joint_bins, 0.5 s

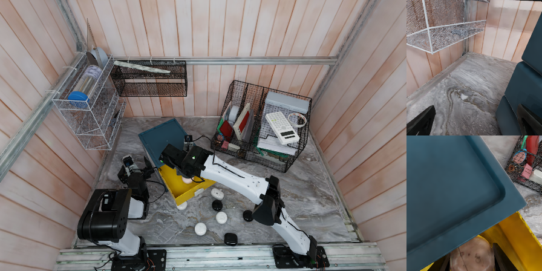R joints 63 134 140 -76 33 55, 316 110 178, 60 1 -80, 4 -100 1, 48. L joints 0 91 13 69 -23 -9, 363 370 110, 91 38 -15, 40 -92 7, 97. Camera -111 66 888, 63 -1 -78, -2 -100 0

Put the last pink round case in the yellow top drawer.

128 129 132 121 128 129 165 128 128 128 128 128 128 255
